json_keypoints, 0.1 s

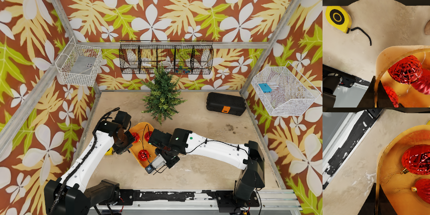R 136 60 151, 3 24 -97, 75 64 18, 3. L 205 236 154, 16 -10 -98, 62 -76 18, 3. Camera -122 62 883, 62 1 -78, 1 -100 0
{"right": {"points": [133.2, 32.1, 267.7, 127.7, 52.9, 149.1, 145.0, 67.8, 153.2]}, "left": {"points": [185.4, 248.4, 272.3, 211.6, 227.4, 156.5, 197.6, 244.7, 152.4]}}

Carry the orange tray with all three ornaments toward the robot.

{"right": {"points": [109.2, -0.6, 263.7, 105.7, 22.1, 145.5, 121.5, 33.9, 149.0]}, "left": {"points": [170.1, 211.1, 266.6, 195.6, 192.0, 150.5, 183.9, 207.8, 147.0]}}
